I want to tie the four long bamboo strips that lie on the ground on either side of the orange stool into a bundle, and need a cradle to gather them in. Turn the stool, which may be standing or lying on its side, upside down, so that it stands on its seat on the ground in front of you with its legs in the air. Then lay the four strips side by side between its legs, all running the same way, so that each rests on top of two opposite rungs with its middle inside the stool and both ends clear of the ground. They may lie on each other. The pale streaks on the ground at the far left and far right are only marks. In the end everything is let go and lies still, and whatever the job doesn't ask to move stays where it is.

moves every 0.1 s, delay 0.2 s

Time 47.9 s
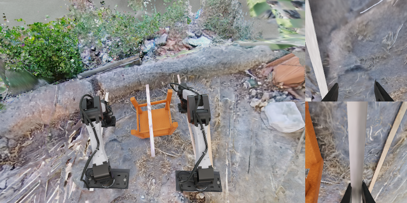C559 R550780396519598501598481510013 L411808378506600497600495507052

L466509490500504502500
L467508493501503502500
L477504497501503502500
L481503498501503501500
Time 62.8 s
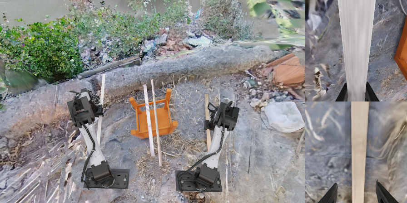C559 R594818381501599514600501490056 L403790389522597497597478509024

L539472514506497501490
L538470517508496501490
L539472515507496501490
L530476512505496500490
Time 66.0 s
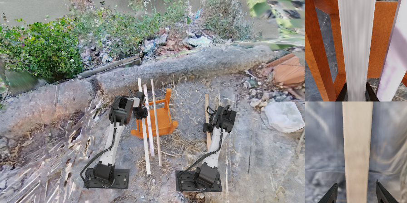C559 R596831381501599514599500490056 L474803393520598499597481513024

R499502498 L505499509
R498502497 L505498509
R499501498 L505498509
R499501498500500501460 L505498507502500499514
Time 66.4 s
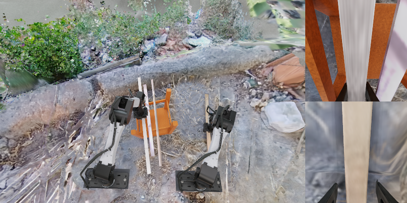C559 R596831381501599514599500490056 L474803394520598500597480513024

R499501498500500501460 L503498505502500500512
R499501498500500501466 L502498504502500500510
R499501498500500500477
R499501499500500500477
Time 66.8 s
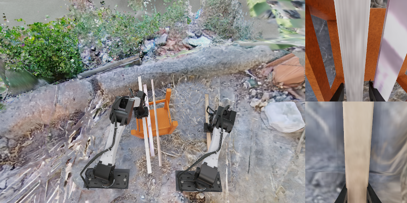C559 R596831381501599515599501490025 L475803395520598502597480513035

R499501498500500500477
R499501498 L500492500
R499501498 L499485500
R499495498 L497471499
R499489498 L494457499
R499487498 L494454502
R497471501499499500490 L483446504503501499540
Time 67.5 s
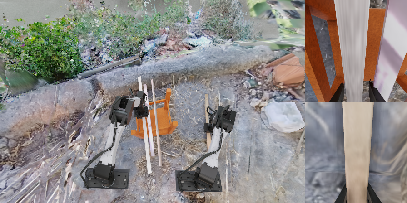C559 R595831381501599515599501490025 L475800394520598500597480513035

R496453506500498499490 L469445499502501500540
R494433519502496496490 L450444495501500500536
R493419532505495493490 L439445496502500499518
R496434534506495493490 L456459497502502499508
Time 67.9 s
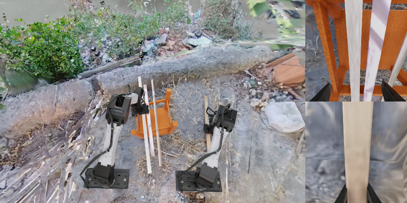C559 R593825377499599511599502490025 L469786394520598501597480514084

R492434535506494492490 L458461494502503499500
R487435528503494491490 L455460488500504500500
R478432533502493490490 L447452486500504499500
R474427547505492488490 L438446492503503499500
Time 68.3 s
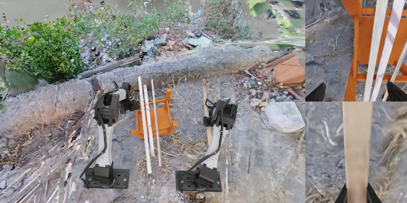C559 R589808385502599515600499497025 L454776392519598501597481515091

R484442541506495490490 L457459495504503499500
R490448540507497491490 L470467494503505499500
R492452537506499491490 L477474490501505498500
R492451536507499491490 L478474491501504498500
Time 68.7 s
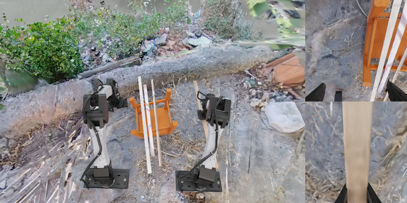C559 R579796393506599516599493508025 L437764391519598503597481516091

R490449539508499491490 L475471496503502498500
R493453534508499493490 L482472499504502499500
R496455532508500494490 L488474502504503499500
R498457528507501494490 L491476503505503499500
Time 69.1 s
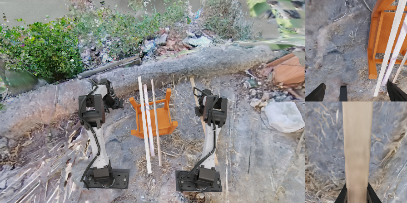C559 R576792398509598516599489512025 L431761388519598499597481515091

R497458528507501494490 L490477504505502499500
R496458528508500494490 L489477504505501499500
R496459526508500495490 L490476504505501499500
R497460525507501495490 L491476504505501499500
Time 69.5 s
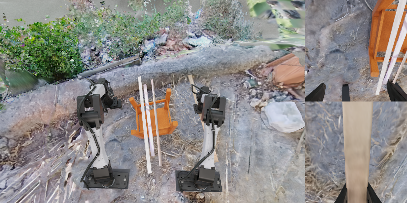C559 R574789401511598516598487513025 L429760387520598499597481513091

R498459525507501495490 L492476504505501499500
R498460525508501495490 L492477504505501499500
R498462523508501495490 L493478504505500499500
R499463521507501495490 L494478504505500499500
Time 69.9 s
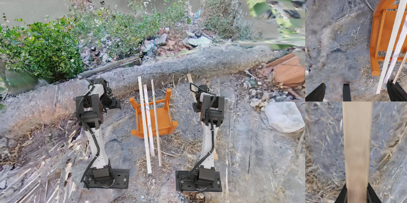C559 R573787403512598517598486514025 L428759387520598499597481513091

R500463521507501496490 L495479504504500499500
R500463521507502496490 L496479504504500499500
R500464520507502496490 L496480504504500499500
R500465519507502496490 L495481504504500499500
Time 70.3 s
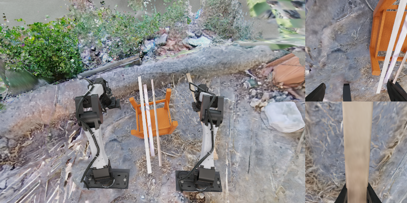C559 R572787403512598517598485515025 L428759387520598499597481513091

R500466518507501496490 L496483504504501499500
R501469518507501497490 L498489504503501499500
R501477513505501498490 L500496501
R501490505
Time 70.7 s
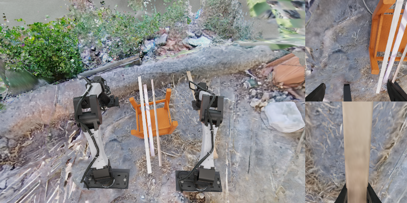C559 R572781407515597521597482514025 L426754389520598503597480512091

R500501498 L501501498
R500506496 L500502499
R499505497
R499505497
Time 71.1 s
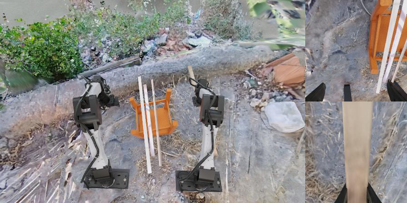C559 R573777409516596524597480512025 L426754389521598503597479512091

R499505497
R499505497
R499505497
R499505497
R499505497
R499505497
R499505497
R499504497
R499504497
R499504497
R500504497
R499504497
R499504497
R500503498
R500502499
R500502500
R492498499
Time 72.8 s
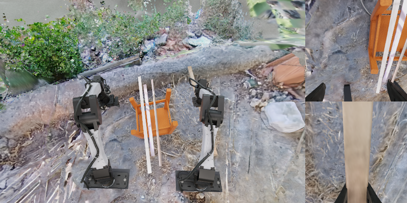C559 R572777408516596523597481512025 L426754389521598503597479512091

R485494498
R472488497
R465479498
R465470501502502500490
R466460506505503499490
R469453509507505499490
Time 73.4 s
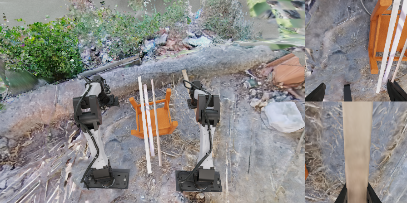C559 R560780404514598517597483517025 L426754389521598503597479512091

R468452508507505498490
R477460508506505499490
R476464508506504499490
R474463508507505499490
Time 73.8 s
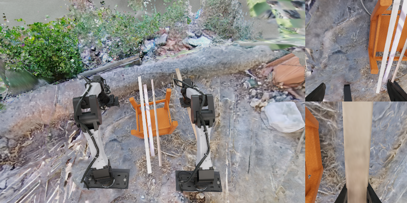C559 R548772403514597518597483517025 L426754389521598503597479512091

R467458511508504499490
R474458515509504499490
R472462517510504500490
R470466517510505500490
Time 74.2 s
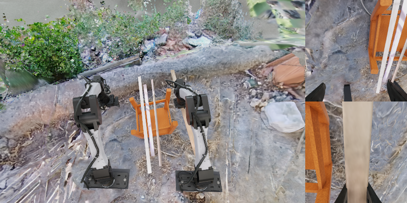C559 R538770400515598515597482517025 L426754389521598503597479512091

R464469514509504499490
R471471515509504500490
R470478514508504500490
R470485511506504500490
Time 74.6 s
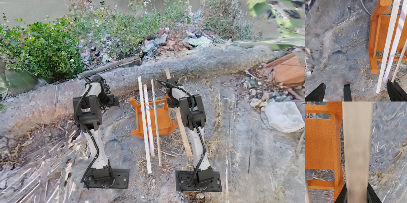C559 R526767400515597518597482517025 L426754389521598503597479512091

R466490511506505499490
R471497508505504499490
R471506504503504499490
R472509504503504499490
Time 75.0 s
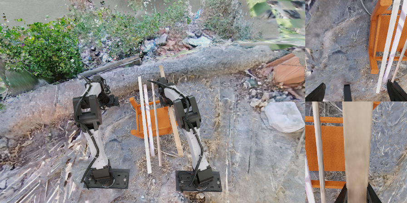C559 R515765401515597521597482516025 L426754389521598503597479512091

R470509506503504499490
R475517506503504499490
R482526507504504499490
R491529507503504499490
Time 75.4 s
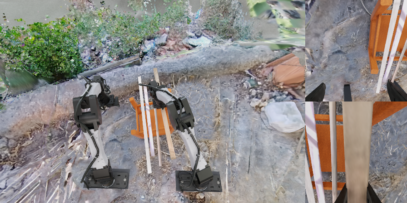C559 R505770399515597520597481516025 L426754389521598503597479512091

R498532510504504499490
R500532512504503499490
R501529512505503499490
R503528511504502499490
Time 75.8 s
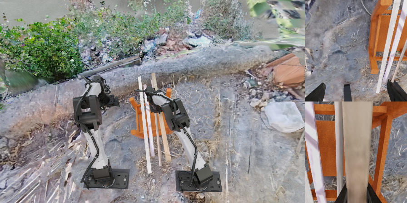C559 R503784398516597519597481514025 L426754389521598503597479512091

R504527511504502499490
R505520511504502499490
R506513512504502499490
R505503513504502499490
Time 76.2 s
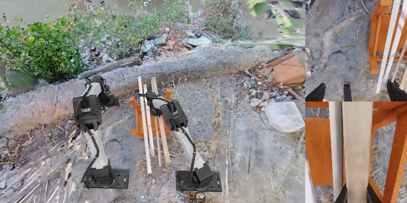C559 R503795398516597519597481514025 L426754389521598503597479512091

R504498513504502500490
R503498512503501500490
R503498511503501500490
R503498511503501500490
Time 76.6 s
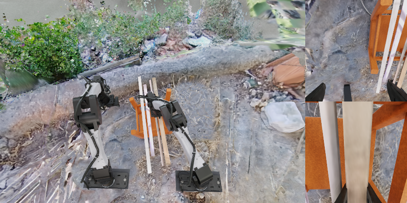C559 R503796398516597520597481514025 L426754389521598503597479512091

R503498511503501500490
R503497510
R503497507
R503497505502501499514
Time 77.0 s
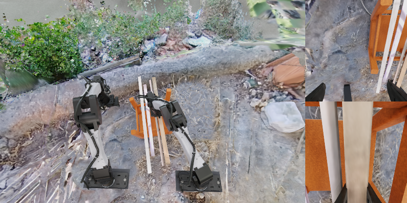C559 R503796400516596521597481513025 L426754389521598503597479512091

R502499503501501499512
R500499501500500499510
hold
R501503497
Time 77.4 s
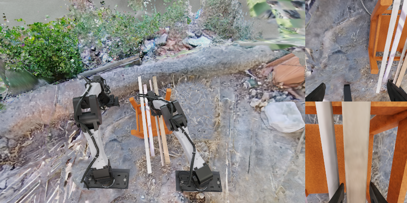C559 R503795402517596524597480512036 L426754389521598503597479512091

R501503496
R501495496
R500486498
R501468498
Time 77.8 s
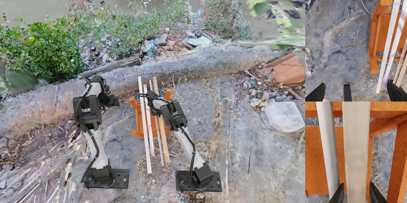C559 R504796401517596523597480512036 L426754389521598503597479512091

R501451498
R505432492503500502540
R509420489505500503540
R514419481505500503534
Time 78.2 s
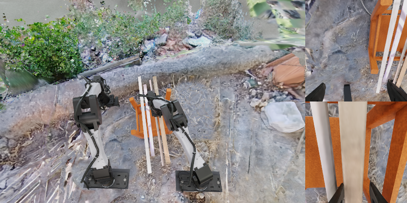C559 R506790397519596518597478513058 L426754389521598503597479512091

R519427475504500502517
R517444475502500501508
R513457480
R508472487
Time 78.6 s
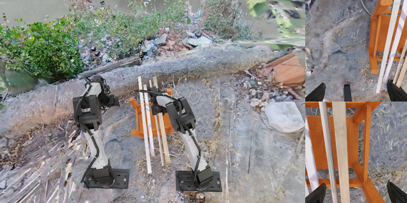C559 R511768391518596522597479512092 L426754389521598503597479512091

R505481491
R503486494
R503486495
R502485496
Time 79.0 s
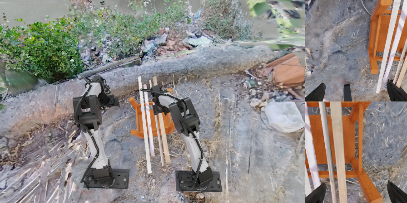C559 R512765389518596522597479512092 L426754389521598503597479512091

R502485497
R500486499
R500491500
R500498498
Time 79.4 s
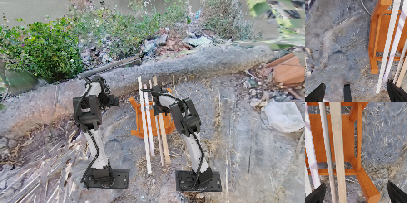C559 R513762388517596523597480512092 L426754389521598503597479512091

R500502498
R500502498
hold
hold
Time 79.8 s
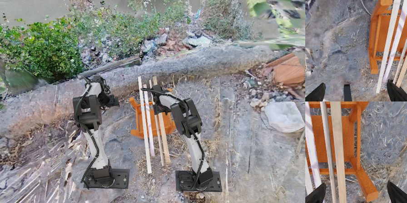C559 R513761388517596523597480512092 L426754389521598503597479512091

hold
hold
hold
hold
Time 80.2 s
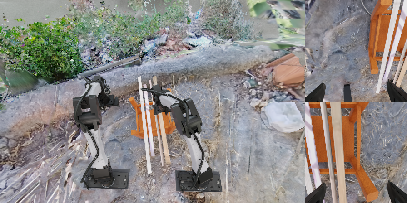C559 R513761388517596523597480512092 L426754389521598503597479512091

hold
hold
hold
hold
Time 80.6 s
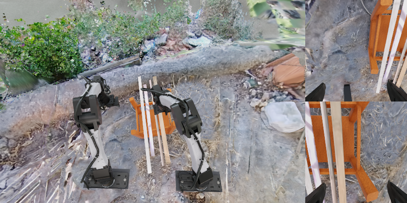C559 R513761388517596523597480512092 L426754389521598503597479512091

hold
hold
hold
hold
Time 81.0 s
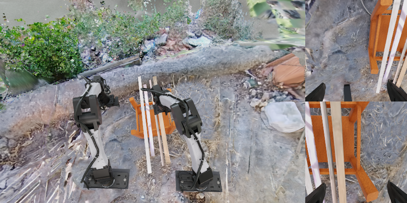C559 R513761388517596523597480512092 L426754389521598503597479512091

done
